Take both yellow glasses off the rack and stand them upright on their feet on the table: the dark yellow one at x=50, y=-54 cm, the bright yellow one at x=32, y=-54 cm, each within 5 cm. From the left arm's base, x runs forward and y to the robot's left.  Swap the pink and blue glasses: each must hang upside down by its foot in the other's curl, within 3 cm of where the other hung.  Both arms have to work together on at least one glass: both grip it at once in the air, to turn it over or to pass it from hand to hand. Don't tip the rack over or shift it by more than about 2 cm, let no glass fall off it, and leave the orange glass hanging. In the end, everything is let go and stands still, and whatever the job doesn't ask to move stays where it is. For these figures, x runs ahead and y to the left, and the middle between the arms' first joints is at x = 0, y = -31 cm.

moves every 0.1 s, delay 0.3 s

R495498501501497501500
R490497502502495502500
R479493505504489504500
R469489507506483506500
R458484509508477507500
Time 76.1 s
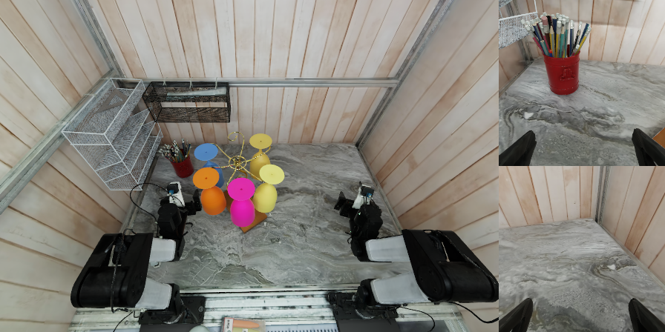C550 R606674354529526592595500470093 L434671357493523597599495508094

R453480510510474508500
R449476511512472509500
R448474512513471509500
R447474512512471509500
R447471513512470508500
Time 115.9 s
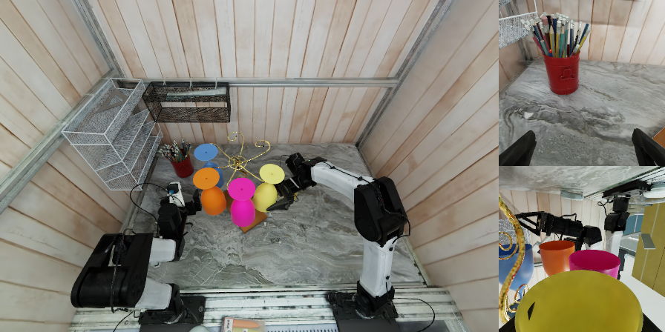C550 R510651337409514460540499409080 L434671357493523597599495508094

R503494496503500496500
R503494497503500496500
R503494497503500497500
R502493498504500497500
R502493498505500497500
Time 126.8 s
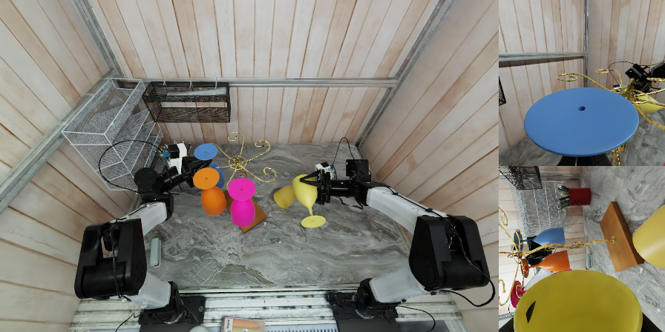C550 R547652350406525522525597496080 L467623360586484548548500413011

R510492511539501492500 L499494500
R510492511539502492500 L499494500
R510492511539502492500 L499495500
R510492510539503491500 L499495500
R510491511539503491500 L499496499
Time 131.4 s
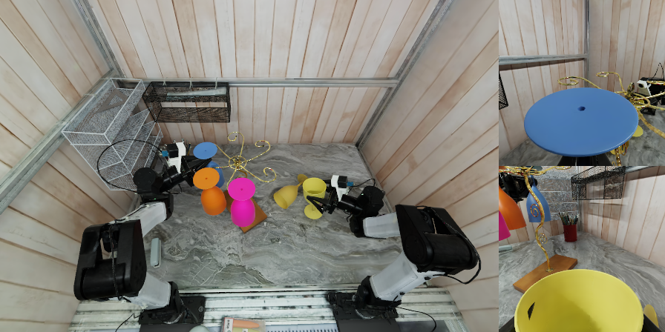C550 R558659353413502548549504587080 L467621360586483548549501413011

R502513505502502499500 L495501514
R502514504503502499500 L496503517
R502513504504502499500 L498506517498503499500
R502511504505502499500 L501506516498503499500
R506507502505502499508 L502506517499502498500
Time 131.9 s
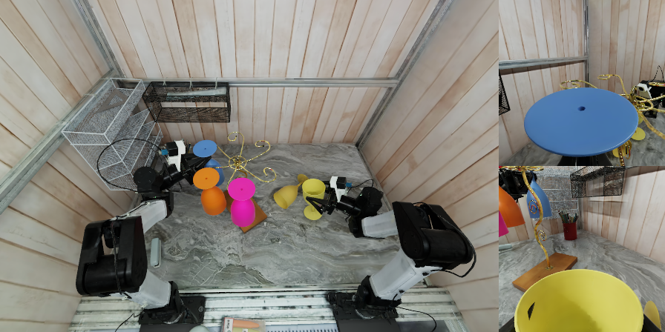C550 R558662353413503548549506587080 L467620363586481548549502413011

R510507499503503499500 L504507517499501498500
R513507497 L506506515499501498500
R514508495 L509505514499502498500
R513508495 L511506510499502498500
R513508494 L512507509499502498500
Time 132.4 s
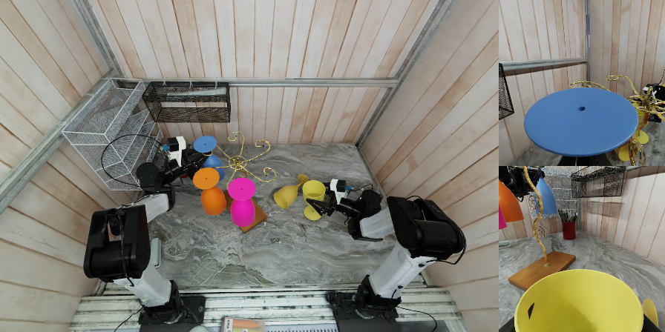C550 R560664352413501549549501587080 L467620368586480546548503412011

R513508494 L512506502499502498500
R513508494 L511504496
R509508496 L509505494
R505507498 L509506492499501499500
R502506500497501500514 L508504489
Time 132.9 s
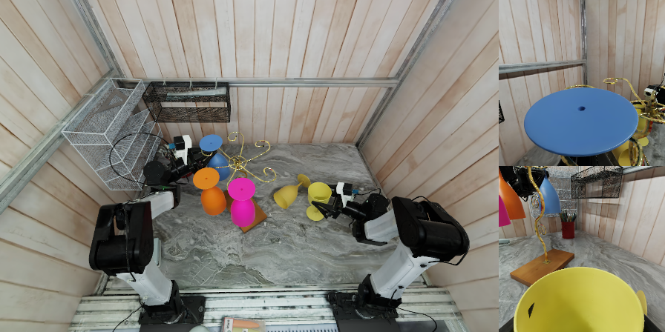C550 R564664350413500550550499587080 L472620368587478543545504411011

R501506501497501500513 L506501488
R501505501498501500509 L505501485501502501500
R501504501 L506501484501502502500
R502496501 L504503482502502503500
R501489501 L502505481502503504500
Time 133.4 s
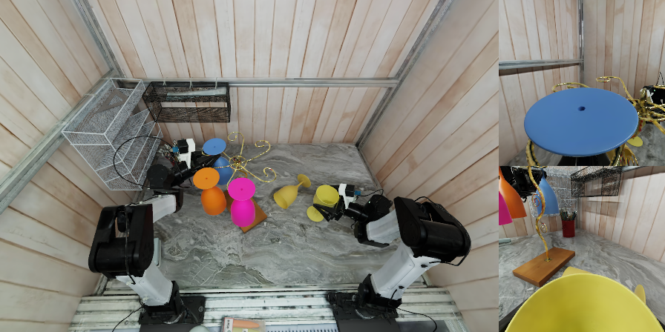C550 R565665349413501550550501587092 L474621364588478543544502410011

R501474501500502499500 L498507482503502504500
R501462502501503498500 L495507484503501505500
R501467503500503498500 L495507486503501505500
R500473507497505497500 L492505489503500505500
R499483509494505497500 L492506492502499504500
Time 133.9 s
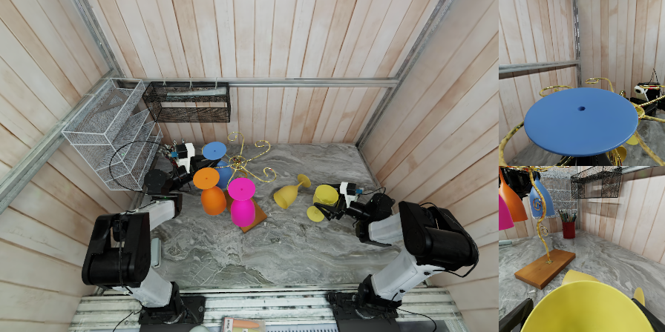C550 R565658348413501550550499587092 L475621359588478541543505410011

R498485509494506497500 L492509493500499503500
R497486508496505497500 L492509494499499503500
R498491508496505497500 L494509495
R499492508497504497500 L493507496499499503500
R498492508499504496500 L492508498498499502500
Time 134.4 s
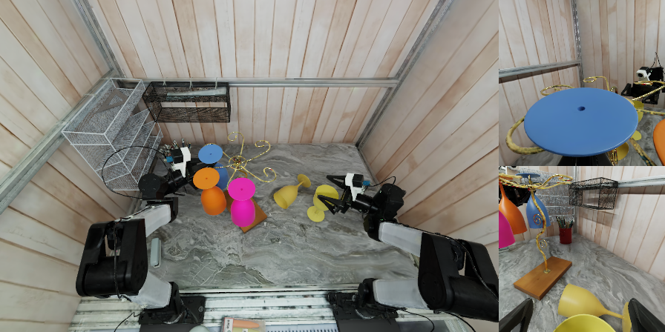C550 R565647349415504553553497585092 L471620356588479543546510412011

R498490507500504496500 L491509498498498502500
R497489507500503495500 L490509499498498502500
R499491507501503496500 L495507498
R499493506501502497500 L499503498499501501500
R500496505 L501504498
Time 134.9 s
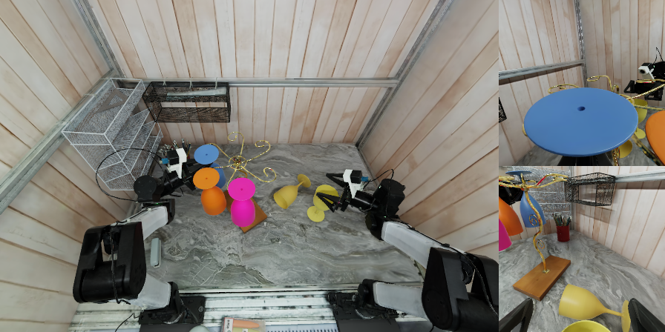C550 R564645349417509555555498583092 L468619356586479546549512414011

R499495504 L501506499
R499493505503501499500 L501506499
R499492505503501499500 L501506499
R499492505503501499500 L501506499
R499492505504501499500 L501506499
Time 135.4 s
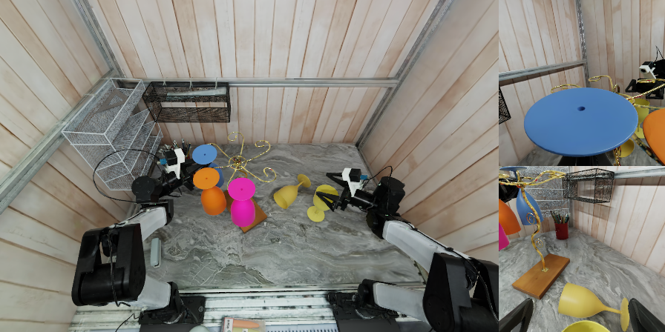C550 R564646350418511556556499583092 L468619355586479547550513414011

R500492505503501499500 L501506500
R499492505503501499500 L500505500
R499492505504501499500 L500505501
R499492505503501499500 L500505501
R499492505504501499500 L500505502
R499492505504501499500 L499505502
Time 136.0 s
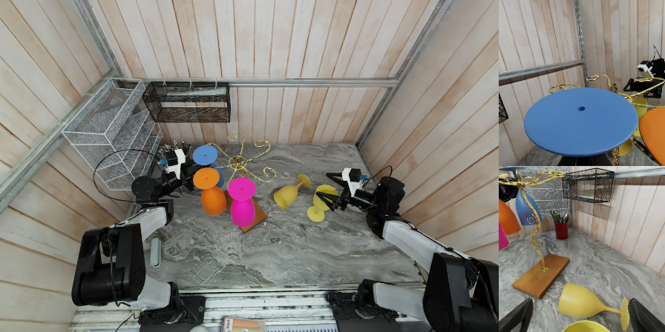C550 R564646350418511556556499583092 L468619355587479545548513414011

R499492504504501499500 L500505502
R499492504504501499500 L500505502
R499492504504501499500 L499505502
R499492504504501499500 L499505502
R499492504504501499500 L499505502
R500492504503501499500 L499505502
R501493504503501499500 L499505502
R501493503 L499505502
R500495502 L499505502
R500495502 L499504502
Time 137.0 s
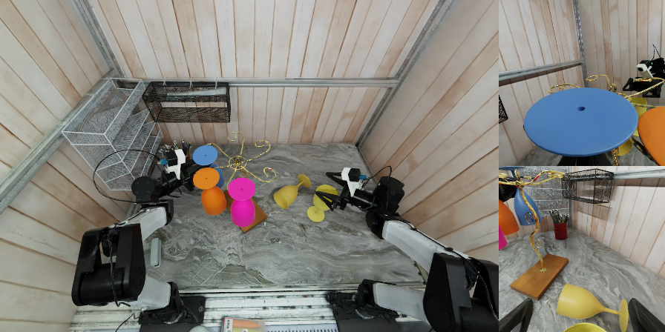C550 R564645350418511557557498582092 L468619355587479545548513413011

R500495502 L500503501
R500495501 L500502501
R500495501 L500502501
R496496503501500497500 L494504501498498500500
R493497505501501493500 L487506501497497501500
R486500508500501487500 L482505503498495500500
R483505509499502481500 L480502505499493500500
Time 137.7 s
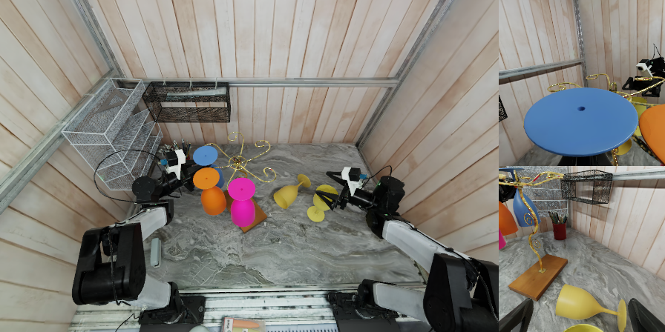C550 R564645351419511557557497582092 L468620355587480545548512413011

R482511510497501476500 L480498508500493500500
R484516510495500473500 L479496511501492499500
R486520508494499471500 L482495509501493499500
R488525507492497470500 L486494507501495499500
R489530505491495470500 L491494506502496500500
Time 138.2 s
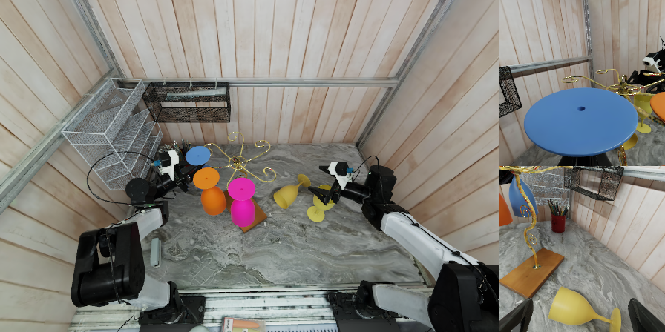C550 R555641354421525557553481582092 L460621357583481552555511417011

R491530504491494470500 L494494505502497500500
R492528502492492470500 L496494505
R493527500493490470500 L496494504
R494526499493489471500 L497494504
R495527498493488472500 L497494504
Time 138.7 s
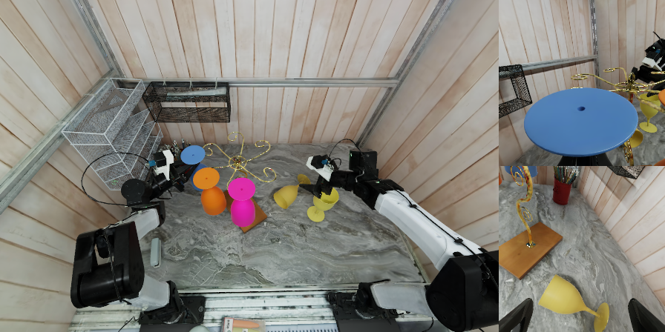C550 R548643359431551550538467586092 L458621357581481555557511419011

R496527496493487472500 L497494504
R496527496492486472500 L497494504
R497527495492484473500 L497494504
R498527494492484473500 L497494504
R501530492492483474500 L497494504
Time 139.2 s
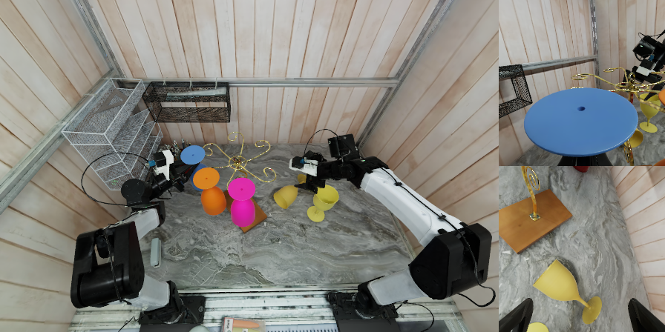C550 R543647361444573540513460591092 L457621357581481555557511419011

R501530491492482474500 L497494504
R502531491492482474500 L497495504
R503532491491481474500 L497496503
R504534490491481475500 L498498502
R506535489490481475500 L499499502
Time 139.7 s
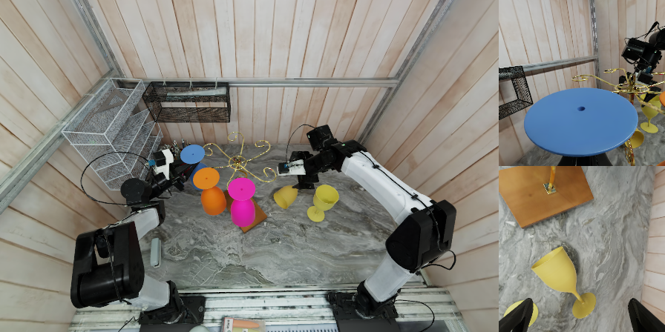C550 R539652363460587528483463591092 L457620358581480555558512419011

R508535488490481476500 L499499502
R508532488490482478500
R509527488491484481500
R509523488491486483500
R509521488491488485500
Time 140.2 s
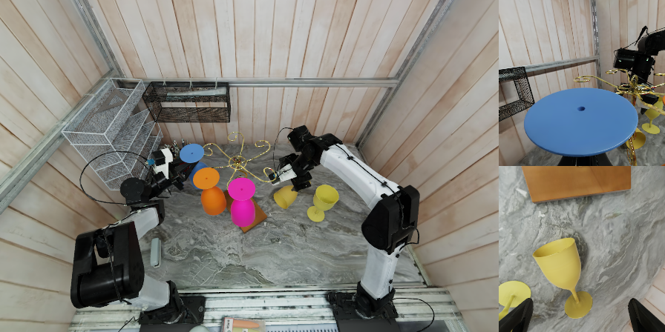C550 R537661364479596518455475586092 L457620358581480555558512419011

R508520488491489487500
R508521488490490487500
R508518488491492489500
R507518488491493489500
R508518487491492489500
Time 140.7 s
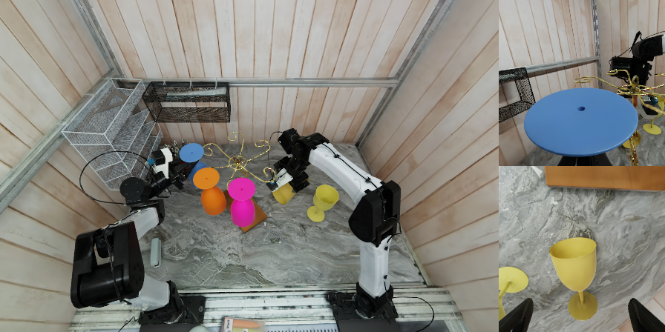C550 R537665364490599513441484579092 L457620358580480556559512420011

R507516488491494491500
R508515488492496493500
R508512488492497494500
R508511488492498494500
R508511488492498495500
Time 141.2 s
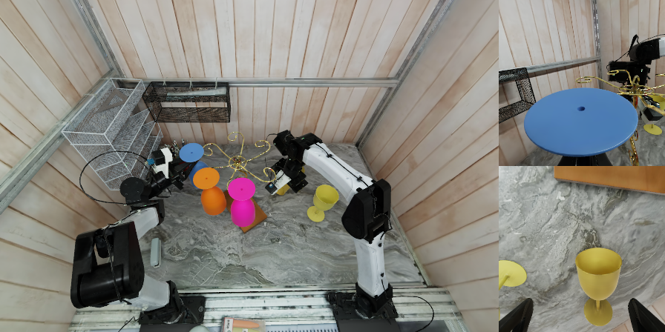C550 R537668364495599512435488575092 L457620358580480556559512420011

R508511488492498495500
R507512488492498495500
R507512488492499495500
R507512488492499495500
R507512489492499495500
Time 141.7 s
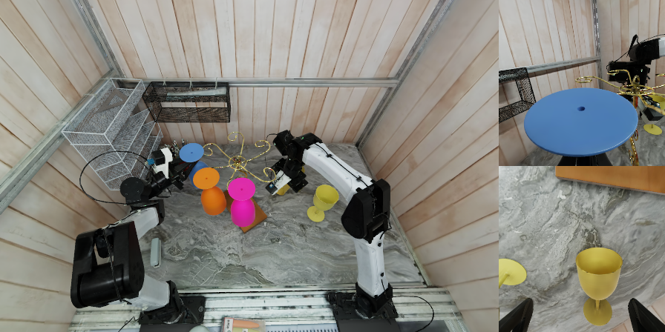C550 R537667364496599512435488575092 L457620358580480556559512420011

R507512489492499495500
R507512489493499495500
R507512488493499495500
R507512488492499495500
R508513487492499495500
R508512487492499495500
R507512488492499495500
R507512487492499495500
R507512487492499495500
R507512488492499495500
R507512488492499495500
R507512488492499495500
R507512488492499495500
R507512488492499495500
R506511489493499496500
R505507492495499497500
